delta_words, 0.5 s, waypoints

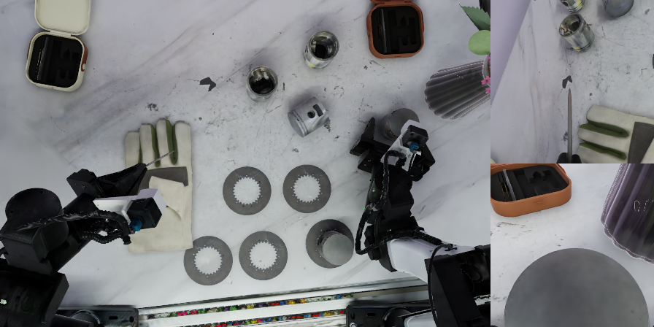R 313 845 103, 31 42 85, 94 -2 -33, 93. L -152 672 20, 56 55 62, 34 53 -78, 2. Camera 865, 2 100 5, 100 -2 0

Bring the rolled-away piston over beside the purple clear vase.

R left 17 down 1 near 4 ccw 36 tipleft 1 open 1 L right 0 tipaway 0 close 2
